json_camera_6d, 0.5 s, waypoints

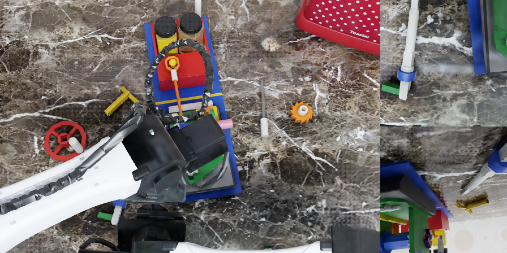R -65 139 745, -7 -38 92, -99 -5 -10, 4. L -66 104 741, -11 28 95, 99 5 10, 37. Camera 853, -1 -36 -93
{"right": {"position": [-0.065, 0.139, 0.745], "rotation": [-0.085, 0.924, 0.372, -0.994, -0.052, -0.096], "gripper": 0.004}, "left": {"position": [-0.066, 0.104, 0.741], "rotation": [0.022, -0.958, 0.286, 0.994, 0.052, 0.100], "gripper": 0.037}}

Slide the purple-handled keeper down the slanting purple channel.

{"right": {"position": [-0.066, 0.139, 0.745], "rotation": [-0.083, 0.924, 0.374, -0.994, -0.052, -0.091], "gripper": 0.000}, "left": {"position": [-0.064, 0.103, 0.741], "rotation": [0.027, -0.961, 0.276, 0.994, 0.054, 0.091], "gripper": 0.033}}
